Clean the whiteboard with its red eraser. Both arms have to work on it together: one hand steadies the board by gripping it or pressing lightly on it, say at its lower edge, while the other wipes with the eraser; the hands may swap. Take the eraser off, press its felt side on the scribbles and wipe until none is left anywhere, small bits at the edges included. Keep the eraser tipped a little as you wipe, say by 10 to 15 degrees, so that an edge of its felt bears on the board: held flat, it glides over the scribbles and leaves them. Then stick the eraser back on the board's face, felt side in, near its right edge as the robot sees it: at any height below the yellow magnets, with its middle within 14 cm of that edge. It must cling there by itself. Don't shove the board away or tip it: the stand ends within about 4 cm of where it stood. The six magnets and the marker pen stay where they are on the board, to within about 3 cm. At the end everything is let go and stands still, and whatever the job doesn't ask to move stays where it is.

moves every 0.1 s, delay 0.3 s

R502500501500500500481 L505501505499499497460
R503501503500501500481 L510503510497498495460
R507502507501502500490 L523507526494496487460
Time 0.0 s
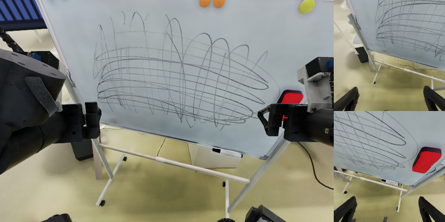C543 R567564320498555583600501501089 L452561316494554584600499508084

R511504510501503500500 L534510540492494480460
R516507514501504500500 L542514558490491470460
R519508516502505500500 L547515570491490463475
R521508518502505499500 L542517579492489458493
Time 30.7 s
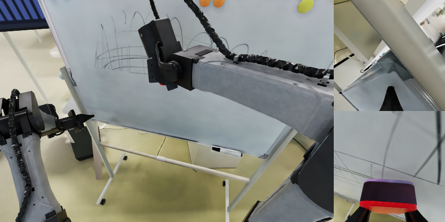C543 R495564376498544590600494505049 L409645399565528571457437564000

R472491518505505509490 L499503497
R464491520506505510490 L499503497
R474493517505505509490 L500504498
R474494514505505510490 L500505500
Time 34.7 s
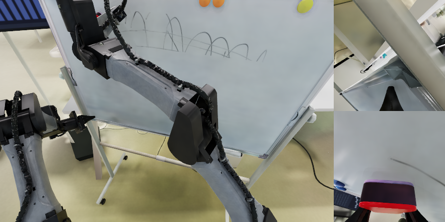C543 R443535391474500597547587513050 L409647400565528571456437565000

R563469499497507480490 L499495500
R567476500497507477490 L499495499
R568483499497507475490 L500494499
R571491498496507473490 L500494499
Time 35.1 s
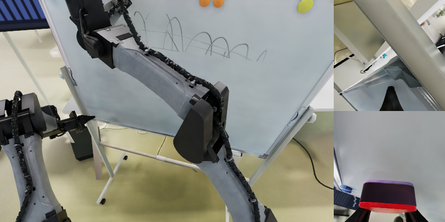C543 R451530389474507596559580510050 L409647400565528571456437565000

R573496499495507472490 L499494498
R561497504497507478490 L499494497
R562497504497508479490 L499493497
R566500504497508479490 L499493497
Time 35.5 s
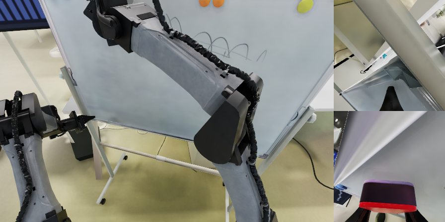C543 R462529386475516595574567509050 L409647400564528571456437565000

R566500503497509480490 L499493497
R572500503497510480490 L499493497
R575499502497510480490 L500493496
R579502500497511479490 L500493496
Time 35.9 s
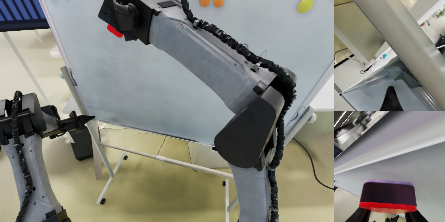C543 R471530383475523594584554510049 L409647400564529571456437565000

R581505498497511478490 L500494498
R582509500498512478490 L500496500
R580513501498512478490 L500499501
R565510504499512483490 L500500502
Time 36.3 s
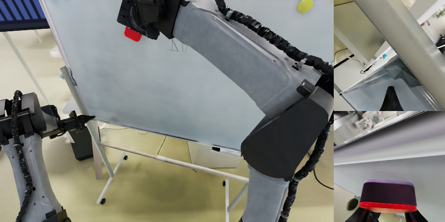C543 R486531379477530593592538510049 L409646400564529571457437564000

R564510504499512484490 L501500504
R566511500499512484490 L500500504
R574513498498513482490 L500500504
R565508497499513485490 L501501505
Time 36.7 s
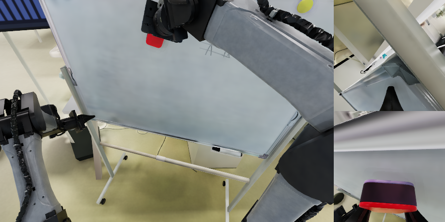C543 R497534376480534592596526511049 L409646400564529571457437564000

R564506499499512486490 L501501505
R566506499499512487490 L501501505
R571506497499511486490 L500501504
R564504498499511488490 L500501504
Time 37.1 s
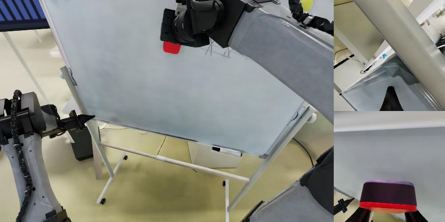C543 R510537373485537592598516509049 L409646400564529571457437565000

R564506500500511490490 L500501503
R563509499500510491490 L500501505
R567511496500510492490 L500501504
R562508498501511493490 L500501504
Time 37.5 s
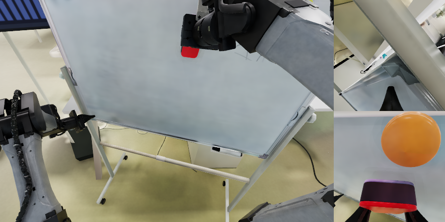C543 R521538370488539591599510509049 L409646400564529571457437565000

R569510495501510494490 L500501503
R562506494502509495490 L500502504
R554509494502506496490 L500502504
R543507496501505497490 L501502504
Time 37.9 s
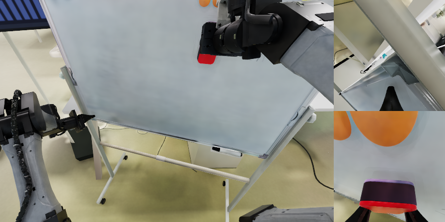C543 R537541366493540591600506504049 L409646400564529571457437565000

R541506498502504497490 L500502503
R539506496502502498490 L500502503
R544508494502502498490 L501502503
R543506494502503497490 L500502503
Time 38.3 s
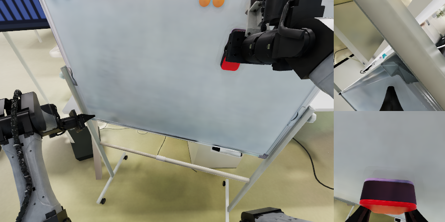C543 R550544362497540591600505501049 L409646400564529571456438565000

R543506490 L500502503
R527503493 L500502502
R515501498502497498490 L500502501
R514500500502498499490 L500502500
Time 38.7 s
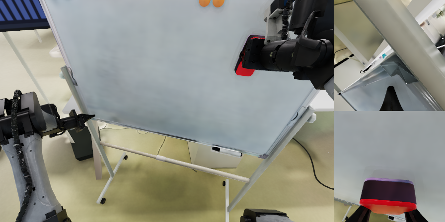C543 R562547359502541591600505496049 L409646400565528571456437565000

R512499500 L500501500
R513499500 L500501499
R515500499
R515500498
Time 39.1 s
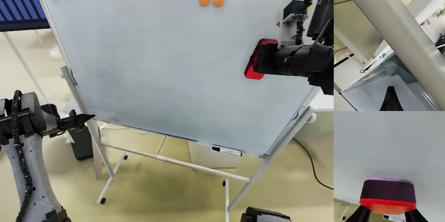C543 R565548358498540592600505500049 L409646400565528571456437565000

R514500497 L500501498
R511500498 L500501498
R508499499 L500501498
R506498501 L500501498
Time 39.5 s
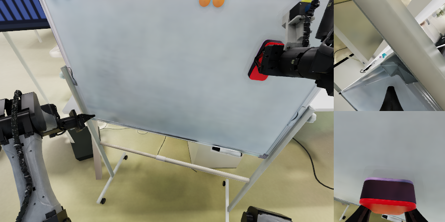C543 R569548357498540592600505499049 L409646400565528571456437565000

R505497501 L499501497
R505497501 L500501497
R500500500500500500490 L500500500500500500500
hold
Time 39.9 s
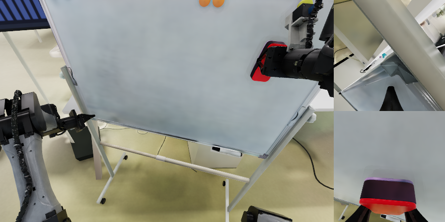C543 R569549357499540592600505499049 L409646400565528571456437565000

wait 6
R507505493500503499490
R513509486499505499490
R524516482499507498490
R530515481500507498490
R530515483501506498490
R519509489502502498490
R513506495502500498490
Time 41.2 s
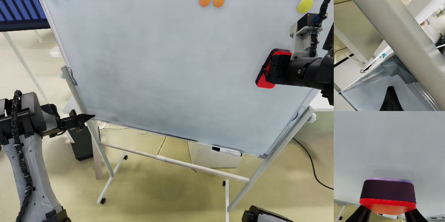C543 R579556352509543590599504488049 L409646400565528571456437565000

R510502498503500498490
R510501499503500498490
R509501499502500498490
R507500500
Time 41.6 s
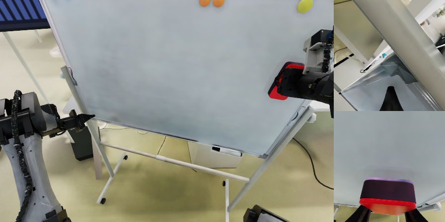C543 R586560350514543589598503483049 L409646400565528571456437565000

R505500500502499499490
R505501501501499499490
R504502501
R503500501501499499490
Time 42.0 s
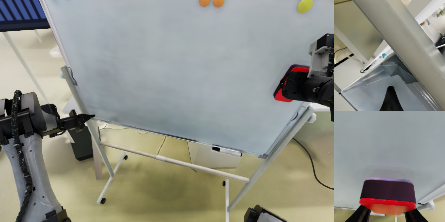C543 R589561350517542589598501481049 L409646400565528571456437565000

R501500502
R500499503
R500499503
R499499502
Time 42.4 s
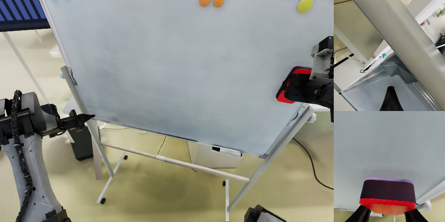C543 R591562350518542589598500480049 L409646400565528571456437565000

R498498500
R497498499
R497499499
R497499499
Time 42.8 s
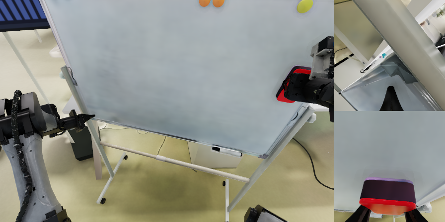C543 R592562351518542589598500480049 L409646400565528571456437565000

R497499499
R498499499
R498499499
hold
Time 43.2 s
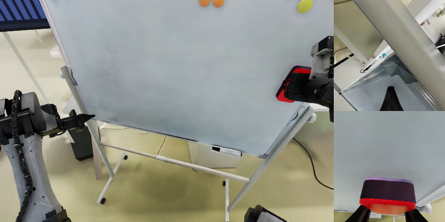C543 R591562351518541589598500481049 L409646400565528571456437565000

hold
hold
hold
R500500502
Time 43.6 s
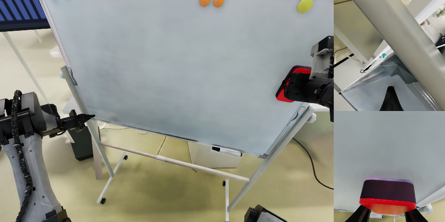C543 R591562351517541589598500481049 L409646400565528571456437565000

R501500505
R502500508
R504500510
R505499512
R505495513
R500500500500500500490
R500500500
hold
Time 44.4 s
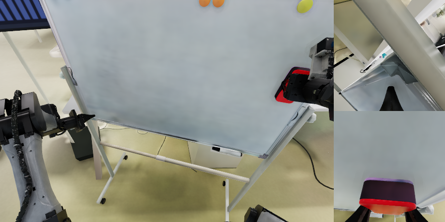C543 R592564352517543589598501481049 L409646400565528571456437565000

R499501502
R499501502500499500540
R499501502500500500540
R500501501500500500538
R500501501500500500507
hold
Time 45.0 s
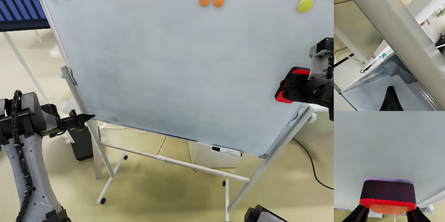C543 R592564352516543589598501481086 L409646400565528571456437565000

hold
hold
hold
hold
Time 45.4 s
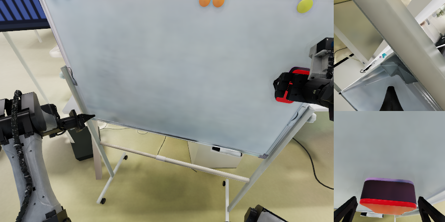C543 R592564352516543589598501481092 L409646400565528571456437565000

hold
R498501492 L498500493
R497501485 L496500487
R496500484 L496500486
R495497483 L495500481
R494499484 L495499478
R494503485 L495498477
R495504486497499502500 L493495478
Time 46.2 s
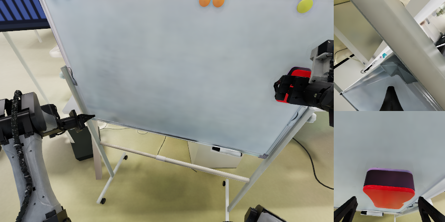C543 R591563349517541590598500481092 L409646400565528571458436564000

R495504487497499502500 L493494479
R495504487 L494495478498500497500
R494503487 L495496478498500497500
R495502488 L496497478497500497500
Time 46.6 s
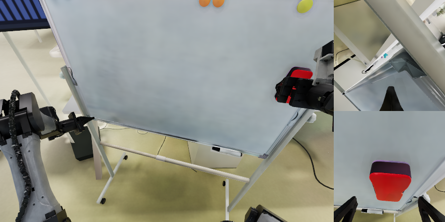C543 R590563345517541589598500481092 L409647397564528571458435563000

R496503491 L497497481497500497500
R497504494 L497496483497500497500
R497504496 L498496485497500496500
R498503496 L498497485497500496500
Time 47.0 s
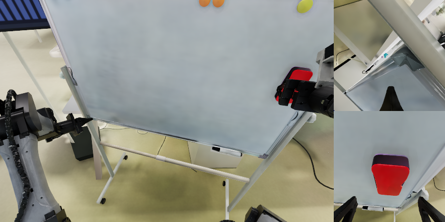C543 R589563342517541589598500481092 L408647395564528571459434563000

R498503496 L498497485497500496500
R498502497 L498497485496500496500
R498501498 L498497488497500497500
L499498492
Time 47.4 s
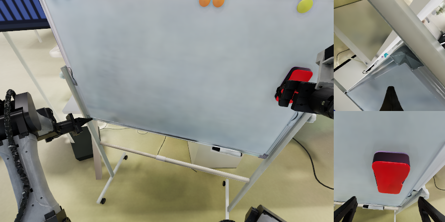C543 R589564342516543589598501482092 L408646394565528571458435563000

L501500496
L502502498
L502502499
hold
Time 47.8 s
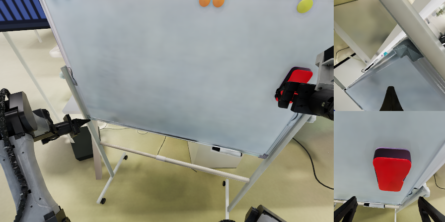C543 R588564341516543589598501482092 L407645391565528571457437564000

hold
hold
hold
hold
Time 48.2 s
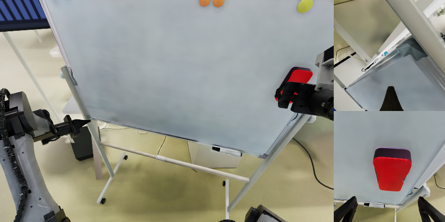C543 R588564341516544589598502482092 L407645391565528570457437565000

hold
hold
hold
hold
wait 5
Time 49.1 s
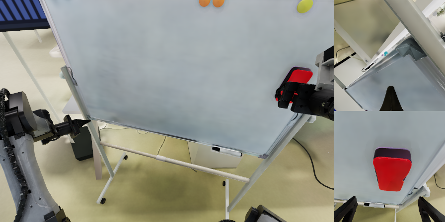C543 R588564341516544589598502482092 L407645391565528570457437565000

done
